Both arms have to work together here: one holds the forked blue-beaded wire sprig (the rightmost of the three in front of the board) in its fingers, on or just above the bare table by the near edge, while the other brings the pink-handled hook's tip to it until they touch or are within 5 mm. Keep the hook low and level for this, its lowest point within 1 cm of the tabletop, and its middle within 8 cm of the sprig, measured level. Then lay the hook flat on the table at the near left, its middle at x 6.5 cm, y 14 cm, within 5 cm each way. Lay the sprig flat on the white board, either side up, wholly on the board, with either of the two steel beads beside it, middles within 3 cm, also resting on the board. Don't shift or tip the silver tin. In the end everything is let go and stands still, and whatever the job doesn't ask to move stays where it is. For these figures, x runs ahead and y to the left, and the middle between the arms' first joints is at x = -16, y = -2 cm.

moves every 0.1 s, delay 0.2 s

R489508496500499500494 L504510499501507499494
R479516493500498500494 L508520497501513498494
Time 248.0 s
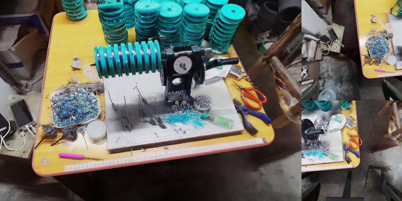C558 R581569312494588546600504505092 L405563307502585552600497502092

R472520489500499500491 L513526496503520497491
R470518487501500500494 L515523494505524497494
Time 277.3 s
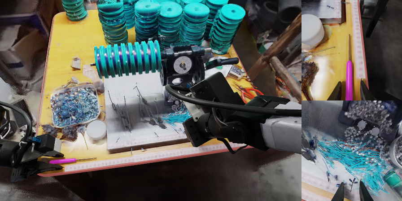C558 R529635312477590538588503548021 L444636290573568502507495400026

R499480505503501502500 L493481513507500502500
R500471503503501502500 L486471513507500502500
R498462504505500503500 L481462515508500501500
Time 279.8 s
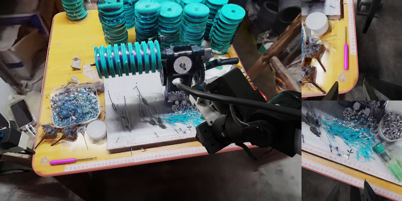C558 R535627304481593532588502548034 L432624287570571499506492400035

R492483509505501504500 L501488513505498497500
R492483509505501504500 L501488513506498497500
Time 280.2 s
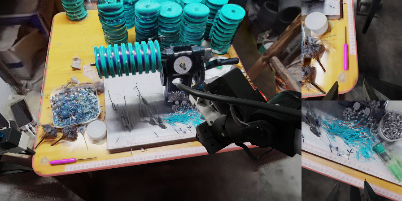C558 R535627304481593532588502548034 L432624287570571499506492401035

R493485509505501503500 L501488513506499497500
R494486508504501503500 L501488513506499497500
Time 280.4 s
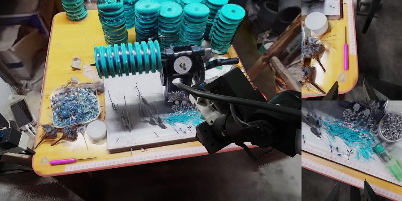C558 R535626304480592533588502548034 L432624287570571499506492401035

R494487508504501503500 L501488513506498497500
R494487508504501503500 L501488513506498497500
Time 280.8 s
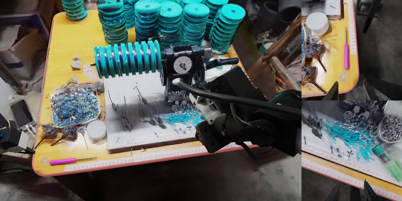C558 R535626304480592533588502548034 L432624287570571499506493400035

R494487507504501503500 L501489511505498496500
R495489506503501502500 L502490510504498496500
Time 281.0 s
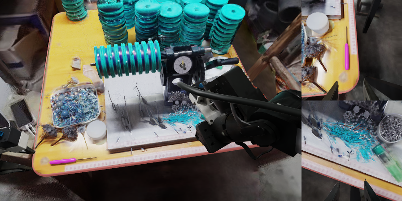C558 R534625304480592533588502548034 L432624288570571499506493400035

R497493504 L502490509504498497500
R498496503 L502491509504499497500
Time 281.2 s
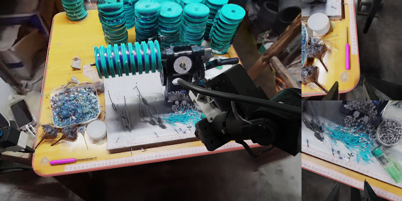C558 R534624305479591535588502547034 L432624288570571500506493400035

R498497502 L502491509504499497500
R498497502 L502491509504499497500
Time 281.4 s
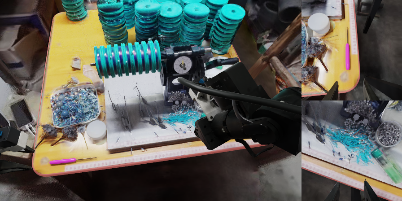C558 R533623306478591535588502547034 L432624288570571500506493400035

R498497502 L502491509504499497500
R498497502 L502491509504499497500
R499497502 L502491509504499497500
R499498501 L502492507503499497500
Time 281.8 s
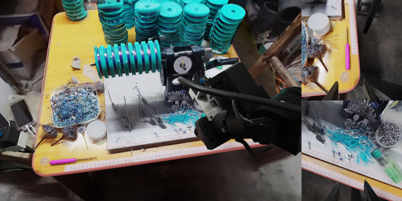C558 R533623306478591536588503547034 L431623288571571500506494400035

L502494505502499497500
L501496503
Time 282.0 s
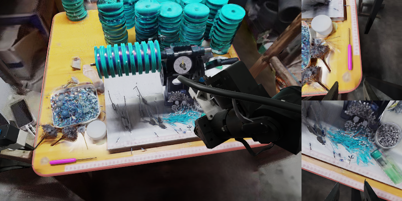C558 R533623306478591536588503547034 L432622290571570502507495400035

L501497502
L500498501
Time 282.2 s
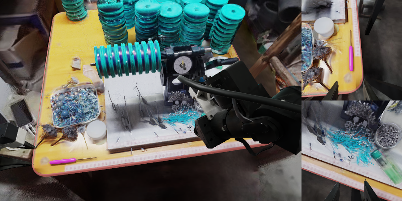C558 R533623306478591536588503547034 L432622290572569502507496400035

hold
hold
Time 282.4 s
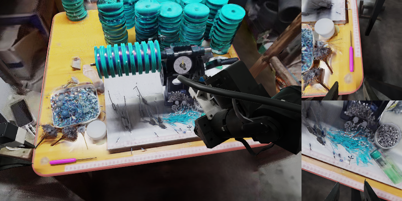C558 R533623306478591536588502547034 L432622290572569502507496400035

done
